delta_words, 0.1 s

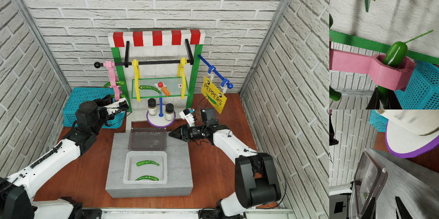R 43 722 427, -91 40 13, 42 85 30, 27. L -238 593 534, 12 17 98, 29 94 -19, 10. Camera 903, 1 78 62, 100 -1 0

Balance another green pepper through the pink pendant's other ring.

R right 0 tipaway 0 open 1 L right 3 down 6 away 4 tipnear 1 tipleft 1 close 4
